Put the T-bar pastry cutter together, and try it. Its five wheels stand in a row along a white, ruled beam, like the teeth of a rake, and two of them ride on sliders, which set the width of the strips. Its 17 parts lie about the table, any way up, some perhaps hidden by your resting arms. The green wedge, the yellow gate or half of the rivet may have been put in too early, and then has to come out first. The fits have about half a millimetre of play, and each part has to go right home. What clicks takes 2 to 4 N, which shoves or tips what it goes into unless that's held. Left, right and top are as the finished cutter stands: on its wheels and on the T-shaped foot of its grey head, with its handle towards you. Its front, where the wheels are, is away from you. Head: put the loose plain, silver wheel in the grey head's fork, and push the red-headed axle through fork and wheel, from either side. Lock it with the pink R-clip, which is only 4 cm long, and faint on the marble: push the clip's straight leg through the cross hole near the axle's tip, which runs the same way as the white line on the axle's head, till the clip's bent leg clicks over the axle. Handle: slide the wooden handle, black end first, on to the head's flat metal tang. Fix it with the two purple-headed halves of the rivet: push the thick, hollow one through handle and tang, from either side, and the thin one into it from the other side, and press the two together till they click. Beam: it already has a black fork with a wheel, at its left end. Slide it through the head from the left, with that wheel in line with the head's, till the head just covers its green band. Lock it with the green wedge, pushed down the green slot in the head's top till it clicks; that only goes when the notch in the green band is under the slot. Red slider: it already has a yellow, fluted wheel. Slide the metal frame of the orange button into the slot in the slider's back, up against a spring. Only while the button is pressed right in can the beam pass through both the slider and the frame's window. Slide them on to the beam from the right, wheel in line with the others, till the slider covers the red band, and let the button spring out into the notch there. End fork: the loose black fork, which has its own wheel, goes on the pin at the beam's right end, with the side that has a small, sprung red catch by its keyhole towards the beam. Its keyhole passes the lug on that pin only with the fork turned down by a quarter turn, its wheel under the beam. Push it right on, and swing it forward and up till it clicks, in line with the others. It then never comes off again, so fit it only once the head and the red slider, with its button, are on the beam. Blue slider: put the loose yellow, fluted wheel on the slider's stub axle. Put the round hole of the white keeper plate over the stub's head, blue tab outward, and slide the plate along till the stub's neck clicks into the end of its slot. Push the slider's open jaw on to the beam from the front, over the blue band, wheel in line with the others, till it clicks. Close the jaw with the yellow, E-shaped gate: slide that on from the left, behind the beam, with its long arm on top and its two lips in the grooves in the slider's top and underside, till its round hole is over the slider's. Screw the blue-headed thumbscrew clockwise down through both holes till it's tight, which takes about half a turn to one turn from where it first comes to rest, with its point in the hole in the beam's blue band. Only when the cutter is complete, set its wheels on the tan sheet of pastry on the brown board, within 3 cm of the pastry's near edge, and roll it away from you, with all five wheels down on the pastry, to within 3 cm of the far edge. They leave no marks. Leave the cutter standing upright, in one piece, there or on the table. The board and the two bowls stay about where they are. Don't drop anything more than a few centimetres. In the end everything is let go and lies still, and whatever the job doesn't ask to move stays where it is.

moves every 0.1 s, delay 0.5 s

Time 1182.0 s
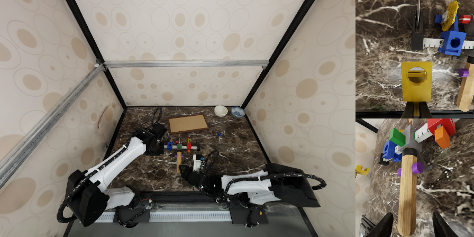C551 R510682302446556563572569501052 L472668318502598518600497502007

L495504498499499504494
L495504498499499504494
L495504498499499503494
L496504499
L498504499
L498504499
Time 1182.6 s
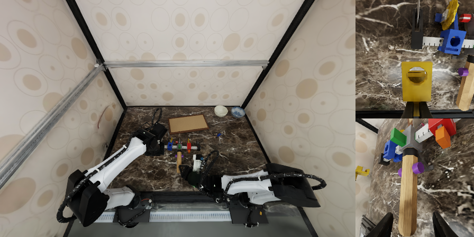C551 R510682302445556563572570501052 L471668318502598518600498503007

L498503499
L498503499
L498503499
L499504499
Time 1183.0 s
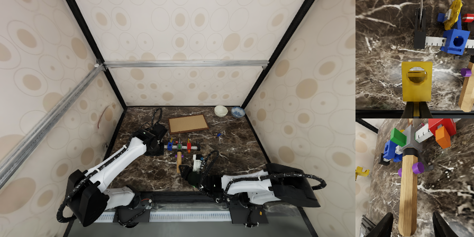C551 R510682302445556563572570501052 L471669318500598518600500503007

L499504499
L499503499
L499503499
L499503499
L499503499
R495502503501502500500 L499503499
R490505505501504501500 L499503499
R486506507501506502500 L499502500
R485504508501507503500
R489500506501506504500
R492500507501504503500
R495502507501503503500
R495504507
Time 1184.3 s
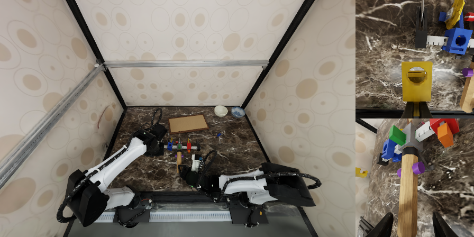C551 R507684303448556564573568500052 L470669318499598518600500503007

R495504508
R495502507
R495500505
R495501504
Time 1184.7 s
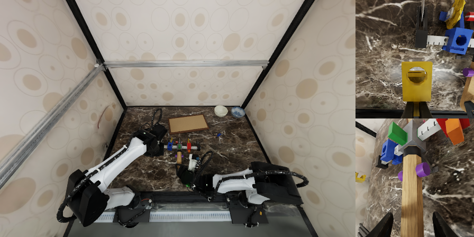C551 R504685305449555566572570498052 L470669318499598517600500503007

R495503504
R496503503
R497502501
R498500499
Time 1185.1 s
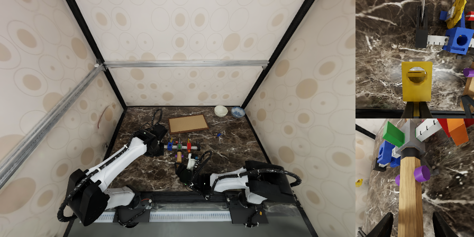C551 R503687308450554568571570496052 L470669318499599517600501503007

R498500498
R498500498
R498501498
R498501498
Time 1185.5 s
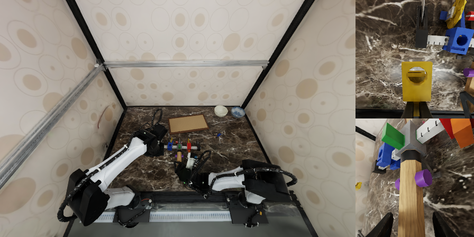C551 R502688309451554568571570496052 L470669318499599517600501503007

R498501498
R499501498
R499501498
R499501498
R499501498
hold
R499501499499499500460
R500501499499499500460
R500501500500499500468
R500500499500499500473
R500500499500499500473
R500500499500499500473
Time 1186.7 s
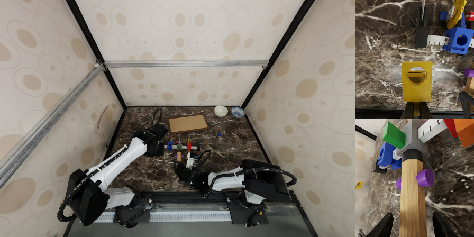C551 R502687309450553568571571497033 L470669318499599517600501503007

hold
hold
hold
hold
